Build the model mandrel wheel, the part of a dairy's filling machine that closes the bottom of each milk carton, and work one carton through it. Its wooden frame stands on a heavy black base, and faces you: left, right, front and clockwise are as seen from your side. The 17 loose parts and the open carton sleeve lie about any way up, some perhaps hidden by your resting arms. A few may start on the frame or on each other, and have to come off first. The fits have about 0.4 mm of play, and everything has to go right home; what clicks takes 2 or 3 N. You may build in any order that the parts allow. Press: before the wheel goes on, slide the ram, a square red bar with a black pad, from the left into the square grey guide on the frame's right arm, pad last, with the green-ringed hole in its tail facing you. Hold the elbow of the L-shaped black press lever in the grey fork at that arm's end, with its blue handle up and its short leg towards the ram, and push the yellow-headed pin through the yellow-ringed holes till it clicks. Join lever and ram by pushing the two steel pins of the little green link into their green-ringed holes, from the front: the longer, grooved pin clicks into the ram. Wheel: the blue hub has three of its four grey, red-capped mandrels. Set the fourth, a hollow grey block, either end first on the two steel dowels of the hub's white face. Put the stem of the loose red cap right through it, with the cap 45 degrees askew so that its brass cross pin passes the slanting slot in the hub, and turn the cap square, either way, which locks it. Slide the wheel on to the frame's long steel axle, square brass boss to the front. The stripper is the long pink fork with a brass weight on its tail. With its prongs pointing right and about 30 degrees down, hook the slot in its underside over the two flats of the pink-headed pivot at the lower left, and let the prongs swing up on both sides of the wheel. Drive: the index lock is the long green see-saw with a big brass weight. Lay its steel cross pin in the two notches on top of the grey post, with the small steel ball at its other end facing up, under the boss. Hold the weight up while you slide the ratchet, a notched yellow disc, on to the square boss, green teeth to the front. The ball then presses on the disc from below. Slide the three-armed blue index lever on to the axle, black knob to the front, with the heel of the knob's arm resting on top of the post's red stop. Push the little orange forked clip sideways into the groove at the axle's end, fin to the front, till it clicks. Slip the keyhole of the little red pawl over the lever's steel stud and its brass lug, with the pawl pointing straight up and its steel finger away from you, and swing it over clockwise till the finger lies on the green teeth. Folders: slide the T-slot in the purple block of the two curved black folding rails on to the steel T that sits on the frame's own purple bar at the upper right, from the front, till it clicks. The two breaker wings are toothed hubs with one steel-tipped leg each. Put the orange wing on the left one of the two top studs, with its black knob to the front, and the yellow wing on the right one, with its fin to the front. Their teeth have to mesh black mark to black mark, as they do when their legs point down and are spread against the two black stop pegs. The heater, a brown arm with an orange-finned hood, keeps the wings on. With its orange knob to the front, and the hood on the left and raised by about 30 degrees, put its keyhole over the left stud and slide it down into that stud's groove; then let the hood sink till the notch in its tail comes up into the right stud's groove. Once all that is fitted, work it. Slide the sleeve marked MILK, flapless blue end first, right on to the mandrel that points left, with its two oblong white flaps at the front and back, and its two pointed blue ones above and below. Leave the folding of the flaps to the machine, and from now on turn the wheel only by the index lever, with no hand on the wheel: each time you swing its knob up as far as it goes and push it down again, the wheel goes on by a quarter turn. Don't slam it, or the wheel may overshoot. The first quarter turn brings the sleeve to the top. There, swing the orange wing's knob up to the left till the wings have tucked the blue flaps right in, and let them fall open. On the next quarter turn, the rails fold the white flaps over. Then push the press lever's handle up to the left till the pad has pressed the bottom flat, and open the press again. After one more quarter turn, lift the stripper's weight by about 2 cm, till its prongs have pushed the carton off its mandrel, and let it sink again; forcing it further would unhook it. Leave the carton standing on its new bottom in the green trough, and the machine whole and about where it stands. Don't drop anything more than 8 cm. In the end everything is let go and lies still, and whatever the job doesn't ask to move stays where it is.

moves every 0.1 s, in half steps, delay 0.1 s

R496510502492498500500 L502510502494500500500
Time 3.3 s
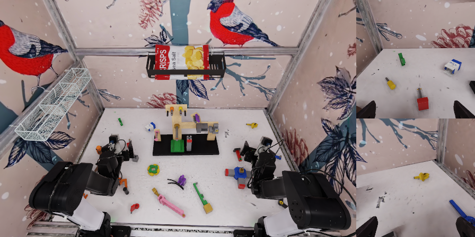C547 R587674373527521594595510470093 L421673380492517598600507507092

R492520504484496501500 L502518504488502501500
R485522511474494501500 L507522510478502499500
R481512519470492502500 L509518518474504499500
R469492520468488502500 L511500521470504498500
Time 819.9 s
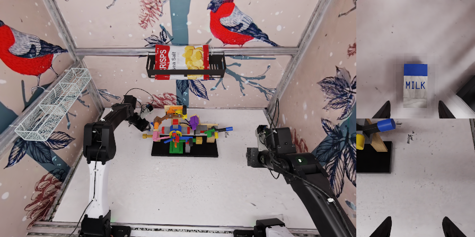C547 R569650343504581559600499495059 L445691421535588534569500428056

L500492504
L502492502
L500494502
L500494502
L500496502
L502494502
L500494502
L500494502
L500494502
L500494502
L500494502
L500494502
L500494502
L500496502
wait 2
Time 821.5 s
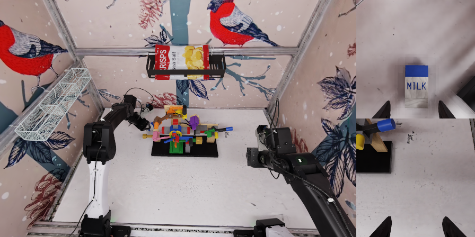C547 R569650343504581559600499495059 L445691421535587535569501428056

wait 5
L504508504
L509516510
L511524511
L513530509
L510528507
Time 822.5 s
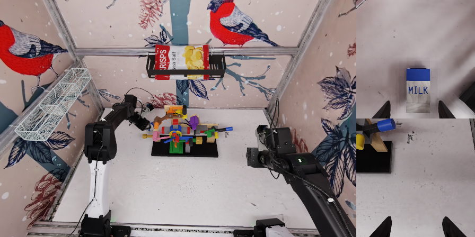C547 R569650343504581559600499495059 L446692423535587534568502427056

L511522509
L509516512
L507510512
L507512510
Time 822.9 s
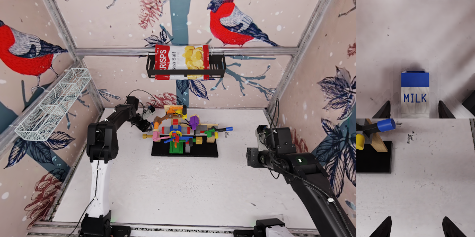C547 R569650343504581559600499495059 L447695423535588533568501427056

L507514510
L506512508
L506510506
L504508506
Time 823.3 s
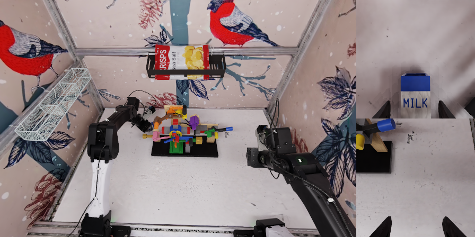C547 R569650343504581559600499495059 L448696423535588534568502426056

L502506504
L502506504
L502506504
L502508504
L502508504
L502508504
L502506504
L502506504
L502506502
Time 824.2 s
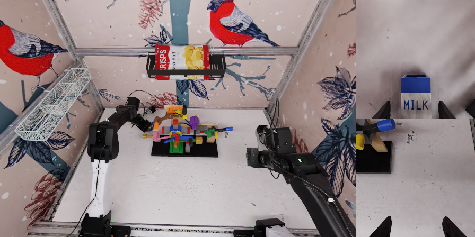C547 R569650343504581559600499495059 L448696424535587534568502427056

L502506502
L502506502
L502506502
L502506500
L502506500
L502506500
L502506500
L502506500
L502506500
L502506500
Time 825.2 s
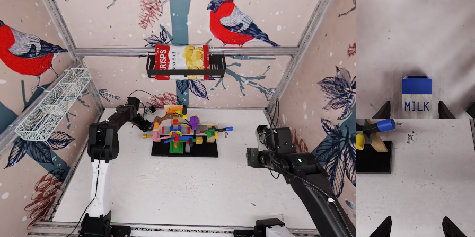C547 R569650343504581559600499495059 L448697424534587535568502427056

L502506500
L502506498
L502506500
L502506500
L502506500
L502506500
L500506500
L500506500
L500504498
L500504498498500500472
L500504498498500500472
L500504498498500500484
hold
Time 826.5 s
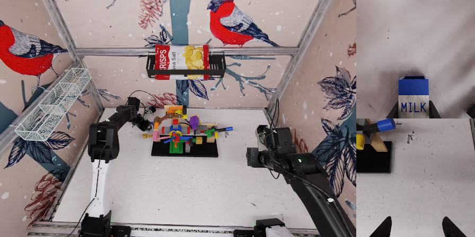C547 R569650343504581559600499495059 L448697424534587535568502427031

hold
hold
hold
hold
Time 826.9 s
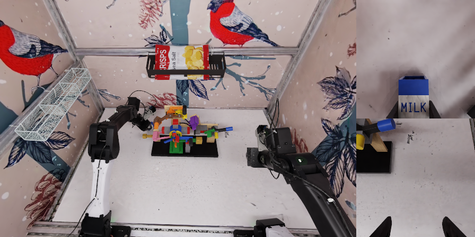C547 R569650343504581559600499495059 L448697424534587535568502427031

L500502498
L500502498
hold
L500502496
L500502496
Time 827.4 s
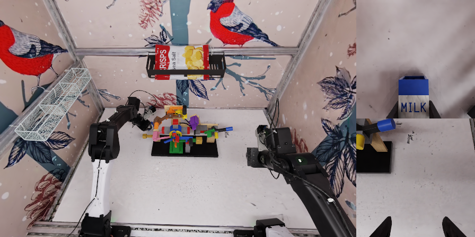C547 R569650343504581559600499495059 L448697424534587534568502427031

L500502496
L500502496
L500502496
L500502496
L500502496
L500502496
L500502496
hold
L500502496
L500502496
L500502496
hold
L500502498
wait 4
L500502498
L500494494
L499486490496500500500
L502456494504504500500
L504424500512508501500
L508380498532518502500
L512336499552526505500
L515298489572534506500
L519274489589540507500
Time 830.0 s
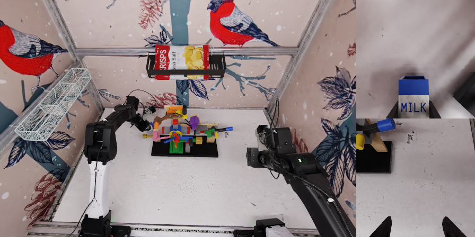C547 R569650343504581559600499495059 L448690419535587535563506423031

L519280473595542511500
L518296463597542513500
L517318447595540515500
L515330441595538517500
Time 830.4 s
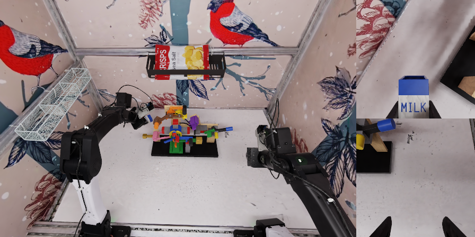C547 R569650343504581559600499495059 L449666409539573556548536420031

L513342435595534517500
L510348431595532517500
L510360425595528519500
L508366419595526521500
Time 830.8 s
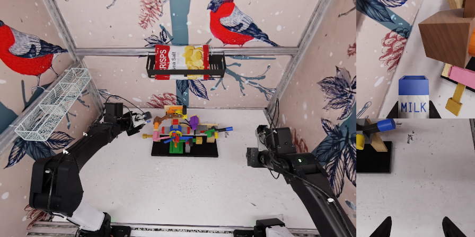C547 R569650343504581559600499495059 L449653394543555571531565431031

L505374406599526525500
L503380396606524526500
L500396386612520528500
L502410380616516528500
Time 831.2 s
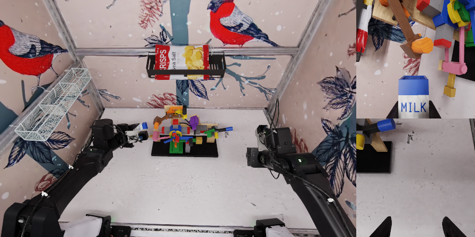C547 R569650343504581559600499495059 L449646377547532582514589457031

L508434419599512521500
L514450459583506514500
L522464507560502507500
L526486529544500502500
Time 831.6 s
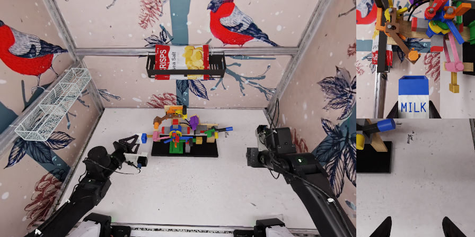C547 R569650343504581559600499495059 L451648364552509585501599489031

L522482533536498498500
L518474529536496494500
L515464517538496492500
L515460515536496492500
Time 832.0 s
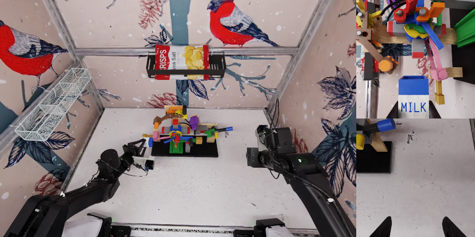C547 R569650343504581559600499495059 L456660368554511584498599489031

L511466511532496492500
L509464510532494492500
L508468506530496492500
L508472504526496493500
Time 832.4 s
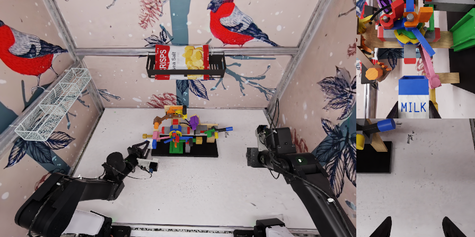C547 R569650343504581559600499495059 L459665369554509584497600491031

L505468514526496493500
L505466524524496493500
L500460534522496493500
L500446538524496493500
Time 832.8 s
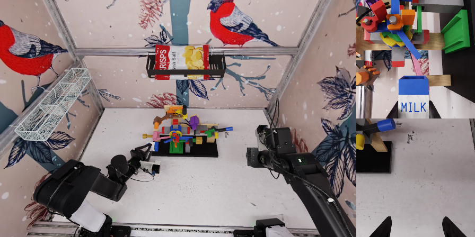C547 R569650343504581559600499495059 L460672370554510584497599490031

L500434534528496493500
L497436524526496493500
L495444516522496493500
L495446514522496493500
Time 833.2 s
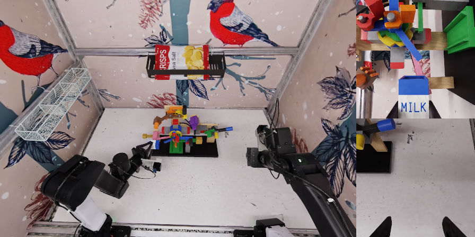C547 R569650343504581559600499495059 L461671373554508584497600492031

L495446514522496493500
L495446514522496493500
L495446514520496493500
L495446514520496493500
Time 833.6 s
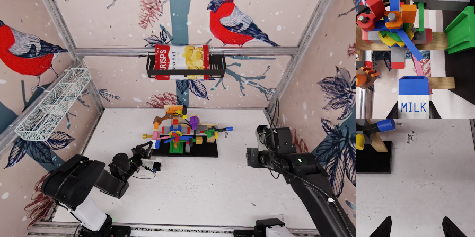C547 R569650343504581559600499495059 L461671373554508584497600493031

L495448514520496495500
L495448514520496495500
L495448514520496495500
L495448514520496493500
L495448514520496493500
L495452512518498495500
L494458508516498495500
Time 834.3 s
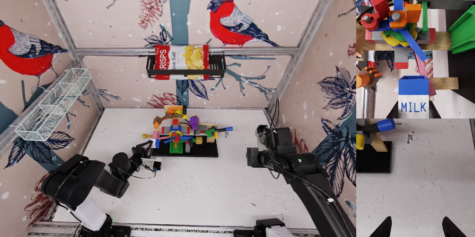C547 R569650343504581559600499495059 L461669373554506584498600494031

L494460508514498495500
L494460508514498495500
L496460508514498495500
L496460508514498495500
L496460508514498495500
L496460508514498495500
L496460508514498495500
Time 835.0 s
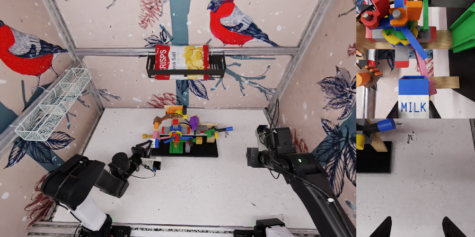C547 R569650343504581559600499495059 L461669374553505584498600495031

L496464506514498495500
L498472504512498497500
L498484502506498498500
L500490500
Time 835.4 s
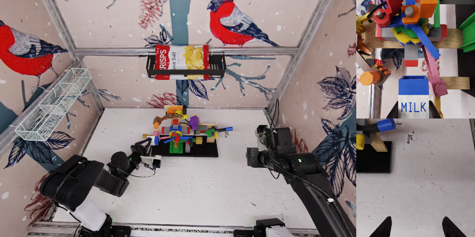C547 R569650343504581559600499495059 L460665375553501585500600499031

L500492500
L500494500
hold
hold
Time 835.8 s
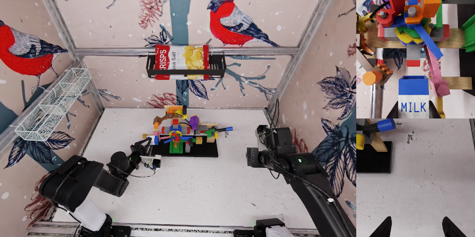C547 R569650343504581559600499495059 L460664375553500585500600500031

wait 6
L500498504
L501500510
L503500522500500502500
L504504530
L502512538
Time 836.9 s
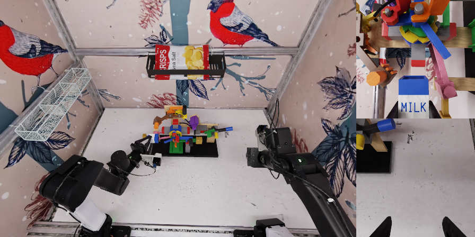C547 R569650343504581559600499495059 L461662377552497585501600503031

L502522540494500504500
L502526538492500506500
L506528534490502507500
L505528526490502507500
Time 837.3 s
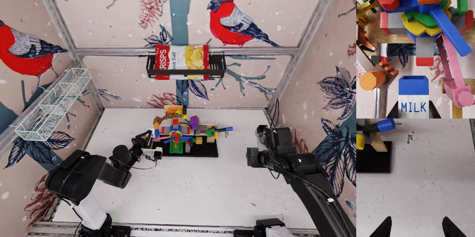C547 R569650343504581559600499495059 L460660383551495586501600505031

L505530522490502505500
L505534518490504505500
L505534520490504505500
L505530518490502505500
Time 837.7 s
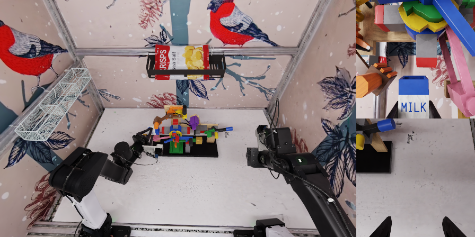C547 R569650343504581559600499495059 L461660387550495586501600505031

L509528516490502505500
L511528513490504505500
L509530510490504505500
L506534506490502505500
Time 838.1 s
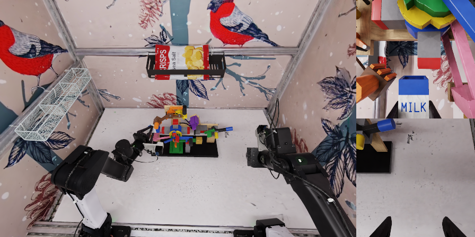C547 R569650343504581559600499495059 L461659389550494586501600506031

L506534502490504505500
L506532500490502505500
L504530500490502505500
L504528500492502504500
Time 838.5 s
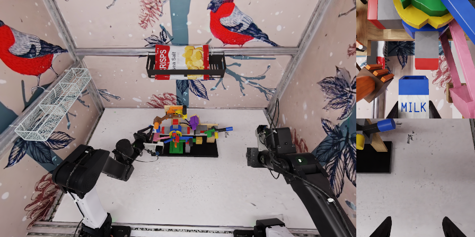C547 R569650343504581559600499495059 L462660390550495586501600505031

L502528502492502504500
L502528500492502504500
L504528500492502504500
L504528500492502504500
L504528500492502504500
L502528500492502504500
L502528500492502504500
L504524500492502502500
L504522500492502502500
L504522500492502502500
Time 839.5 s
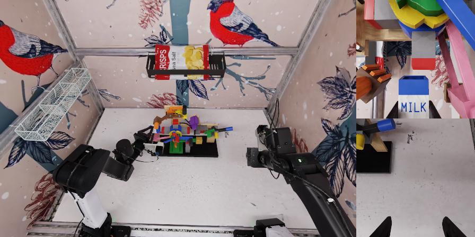C547 R569650343504581559600499495059 L462661390550496586500600505031

L502522500492502502500
L502520500492502502500
L502520500494502502507
L504520500494502502500
L504518500494502502500
L504518500494502502500
L502518500494502502500
L504518500494502502500
L504518500494502502500
L504518500494502502500
L502518500494502502500
L502518500494502502500
L502516500494502502500
L504514500494502502500
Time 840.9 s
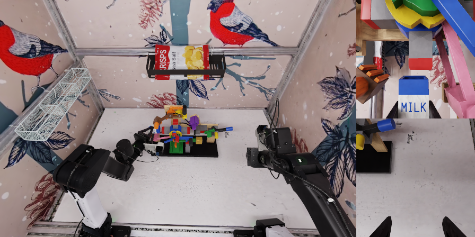C547 R569650343504581559600499495059 L462662390550497586500600504031

L504514500
L504512498
L502510500
L502510500
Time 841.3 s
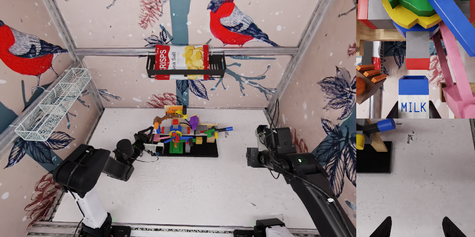C547 R569650343504581559600499495059 L462663390550498586499600503031

L502510500
L504508498
L504508498
L504510500
L502510500
L502508500
L502508500
L502508498
L502508500
L504508498
L504508498
L504508498
L502508500
L502508500
L502508500
L502506500
L502506500
L502506500
L504506498
L504506498
L502506500
L502506500
L502506500
L504506500
L506506500498504500500
L510506497
L510506497
L508506500
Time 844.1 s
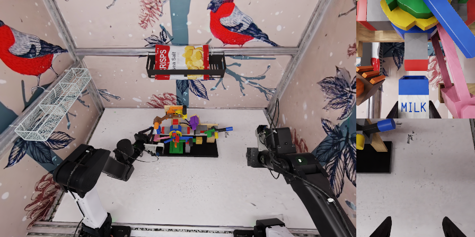C547 R569650343504581559600499495059 L462663390551499586499600502031

L506506500
L506506500
L508508498
L508508498
L506508498
L506508498
L506508500
L506508500
L506506500
L506506498
L506506498
L506506498
L506506498
L506506498
L506506498
L506504498
L506504498
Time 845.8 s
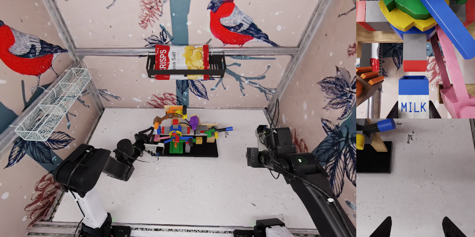C547 R569650343504581559600499495059 L462663390552499586499600502031

L504502500
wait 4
L504502502
L504500500
L504500500
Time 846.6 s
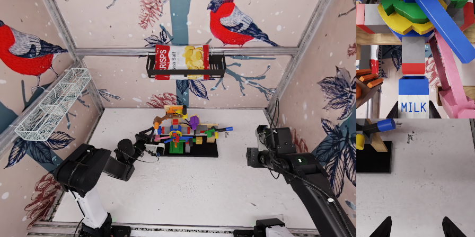C547 R569650343504581559600499495059 L463664390552499585499600501031

hold
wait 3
L500500502
L502498502
hold
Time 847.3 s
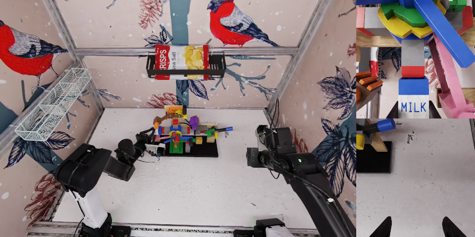C547 R569650343504581559600499495059 L464664390553500585499600501031

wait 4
L498502502
L500500502
L502500502
L506500502
L506500500
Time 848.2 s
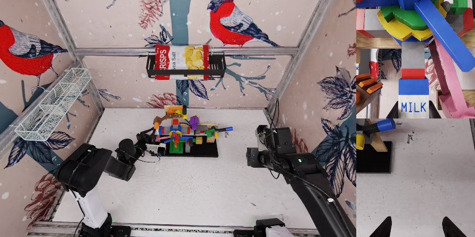C547 R569650343504581559600499495059 L465664390553500585499600501031

L508500500
L508500500
L508500500
L506500500
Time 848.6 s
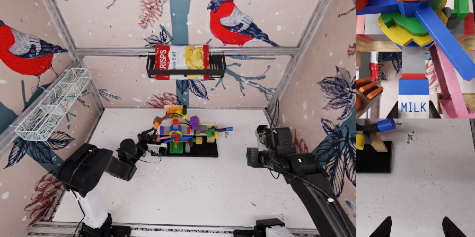C547 R569650343504581559600499495059 L466664390553499585499600501031

hold
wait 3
L502502500
L504502502
L510502501
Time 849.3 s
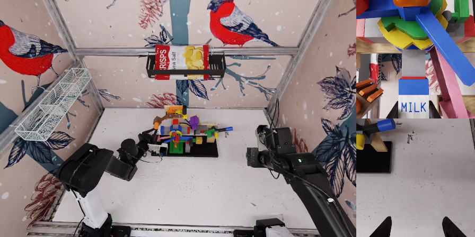C547 R569650343504581559600499495059 L467664390553500585499600501031

L516500499
L520500499
L520500499500498502500
L518500499
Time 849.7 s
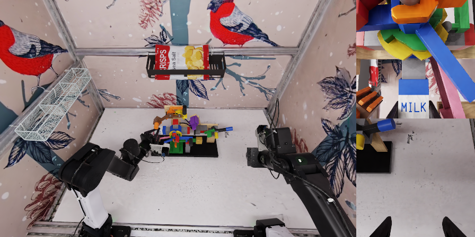C547 R569650343504581559600499495059 L469664390553500585499600501031

L520500499
L514500499
L512500501
L512500499
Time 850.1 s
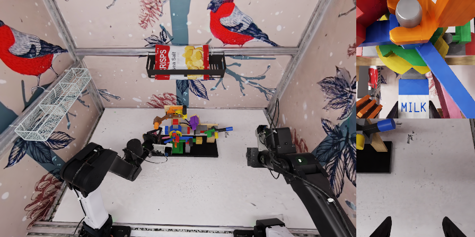C547 R569650343504581559600499495059 L472664389552500586499600501031

L516500499
L518500499
L514500499
L510500499502502502500
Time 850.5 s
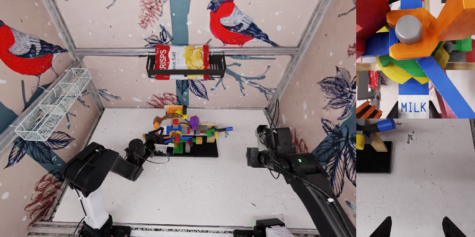C547 R569650343504581559600499495059 L474664389551500586499600501031

L508500500
L506500500
L506500500
L506500500
L506500500
L506500498
L506500498
L506500498
L506500500
L506500498
L506500498
L506500500502504502514
